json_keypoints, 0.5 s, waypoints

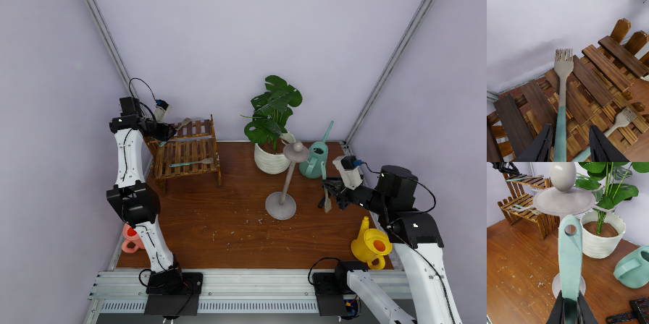R 231 -203 356, 70 58 -41, 64 -77 -1, 12. L 517 362 312, 68 -35 -65, -45 -89 1, 38. Camera -116 52 883, 63 0 -78, 0 -100 0
{"right": {"points": [147.0, -273.6, 404.5, 221.1, -191.1, 355.9, 241.4, -215.8, 355.4]}, "left": {"points": [435.7, 403.4, 389.8, 503.8, 335.8, 312.2, 529.9, 387.4, 311.7]}}

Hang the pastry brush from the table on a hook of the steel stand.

{"right": {"points": [148.6, -261.6, 395.1, 229.1, -185.4, 348.1, 241.5, -201.1, 348.1]}, "left": {"points": [435.5, 402.1, 390.0, 503.4, 335.1, 311.7, 529.3, 387.0, 311.2]}}
